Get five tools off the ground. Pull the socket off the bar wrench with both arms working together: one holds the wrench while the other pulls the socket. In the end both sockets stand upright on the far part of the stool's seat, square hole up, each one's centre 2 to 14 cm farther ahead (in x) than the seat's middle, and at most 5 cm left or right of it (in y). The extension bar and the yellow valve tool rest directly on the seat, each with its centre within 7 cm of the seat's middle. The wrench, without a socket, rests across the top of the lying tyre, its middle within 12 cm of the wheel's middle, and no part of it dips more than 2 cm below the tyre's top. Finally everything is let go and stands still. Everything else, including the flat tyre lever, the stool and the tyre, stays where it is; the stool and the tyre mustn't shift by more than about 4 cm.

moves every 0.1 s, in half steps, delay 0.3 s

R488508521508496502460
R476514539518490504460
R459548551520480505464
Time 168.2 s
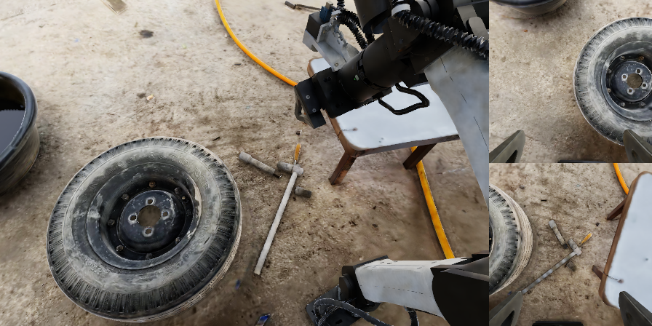C559 R530590337479588542591501542094 L413590270478590538586499552094

R444570555522468506484
R432590551522456506492
R428594551522450509500
R426596555524446510500
R423602560522446509500
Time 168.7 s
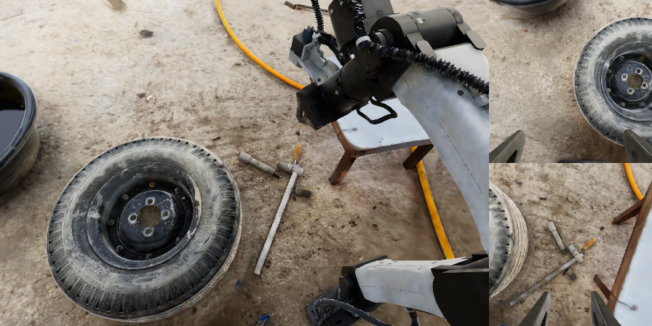C559 R526604343477589540587500549040 L413590270478590538586499552094

R423614562517448506500
R424622559514452507500
R435612546510462507500
R445604535505470507500
R457574519504478506500
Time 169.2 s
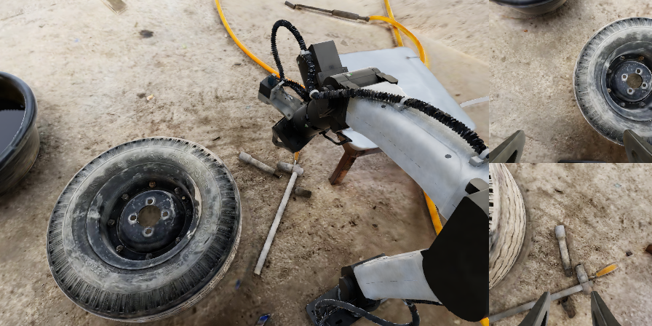C559 R516631349466588534571500570040 L413590270478590538586499552094

R466556506502484505500
R473526500502488505500
R478510500502490505500
R482502500502490505500
R484502497502492505500
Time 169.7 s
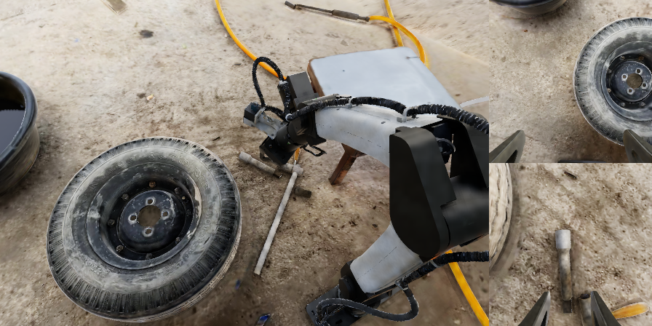C559 R510651352463589527562502578040 L413590270478590538586499552094

R484502497500492504500
R485502495500492504500
R487504494498494504500
R491502496
R496502496
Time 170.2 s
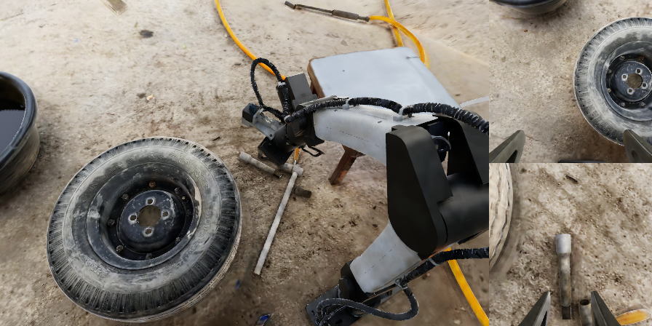C559 R509651353462588528561502579040 L413590270478590538586499552094

hold
hold
hold
hold
R502518505500502496500
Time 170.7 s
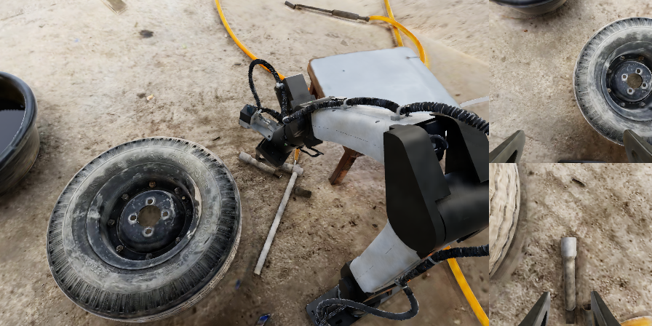C559 R507651352460588526559503581040 L413590270478590538586499552094

R501534512501502489500
R490556515497500487500
R485568517496500485500
R494560513497502487500
R501544512498504490500
R508520515503506495500
R509514513503506495500
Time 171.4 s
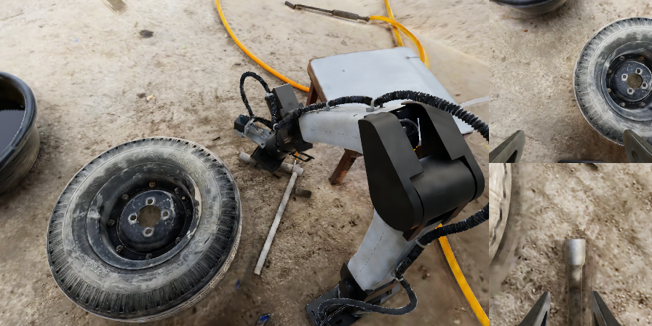C559 R505661352463590520556505582040 L413590270478590538586499552094

R510512512503506495500
R510514507503506495500
R511512505501506494500
R511510505501506494500
R510506507501506494500
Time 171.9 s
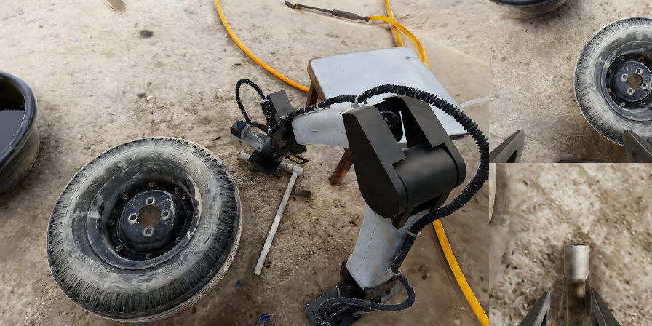C559 R504665353463591520556504583040 L413590270478590538586499552094

R511506505501506494500
R511506505501506494500
R511506505501506494500
R512506504500504496460
R508506502498504495460
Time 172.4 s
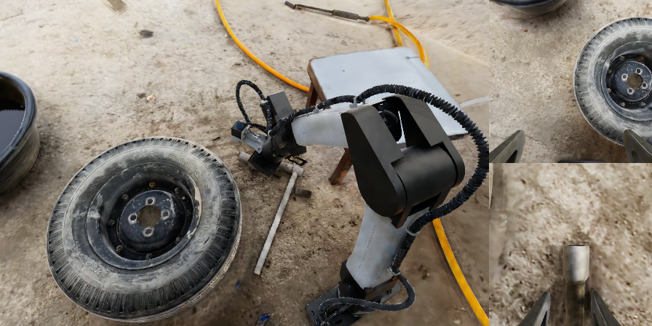C559 R504666353463591521556504583040 L413590270478590538586499552094

R508504497497504496483
R506504496496504498486
R506504496496502498486
R506504496496502498486
R506504496
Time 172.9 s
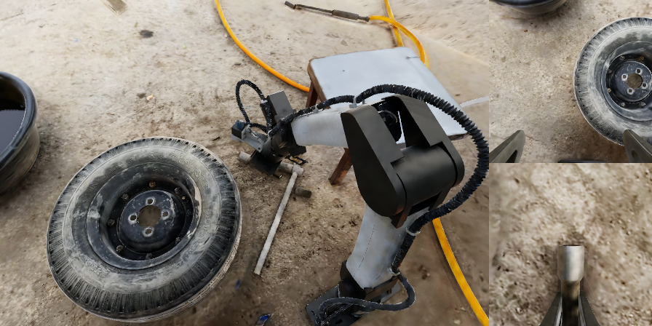C559 R504666354465591522557502582015 L413590270478590538586499552094

R506504496
R506504496
R506504496
R506504496
R506504496
R504504496
R504504496
R504504497
R504504497
R504504497
R503502499
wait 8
R503482499 L506504510504496502460
R503462499 L515510519506490505460
R503438499 L553526533508496506461
R497416501 L585530540513500509481
R512386488496508500490 L613530542515508510491
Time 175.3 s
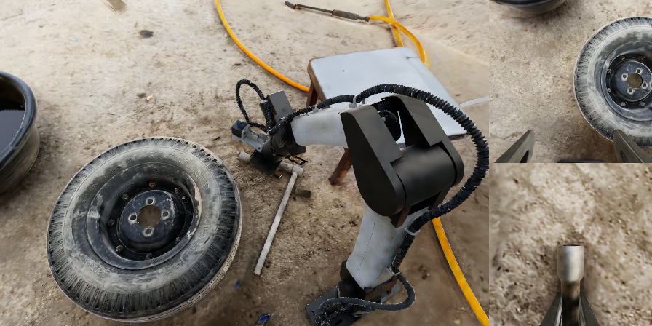C559 R504666354465591522558503582015 L413591270478590538586499552065

R523358476490518497490 L623528545518512509500
R530312493499528502490 L628524552517516506500
R537284511508536506490 L631520556517520506500
R549278527516544508490 L633514561520522505500
R561284526516548508490 L635512562520526505500
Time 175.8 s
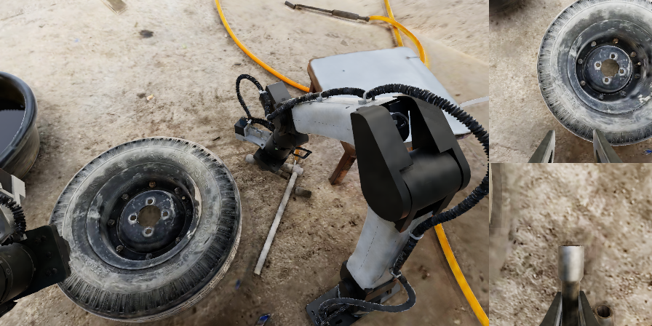C559 R509659349476596510562507578015 L437603277483590540593501537037

R581304522514550507490 L636514567516528503500
R594318522516550508490 L638518573514530503500
R613338524516552508490 L642522574514532503500
R622356529519552507490 L644518573517534502500
R631380533517552506490 L647520577521534499500
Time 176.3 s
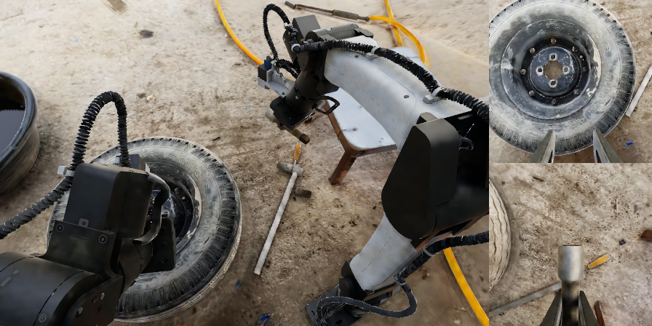C559 R521626358481596521582504557015 L468609286494588548600502508037

R634402539515550505490 L649520582523534498500
R641426554518548504490 L646528588525534494500
R648434566525546503490 L645534589528536494500
R644458571530540502490 L628556585526534493500
R640478573534536499490 L614576576523532494500
